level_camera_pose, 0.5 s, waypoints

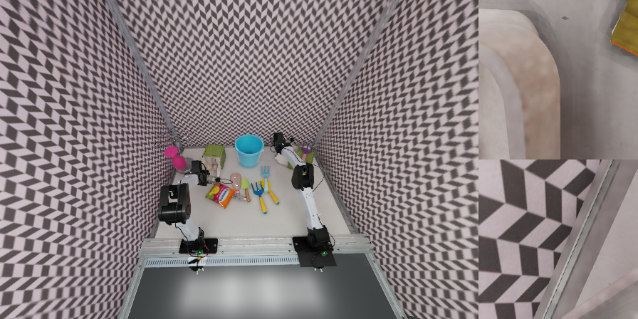R 307 789 809, 26 60 75, 42 63 -65, 93. L -237 824 524, 11 83 54, -13 55 -82, 25. Camera 875, -1 77 64, 100 2 0
R577697452526560575542563435093 L441706381511583554487555418025

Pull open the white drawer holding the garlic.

R577698452526561575542563434093 L441706381511583554487555418024
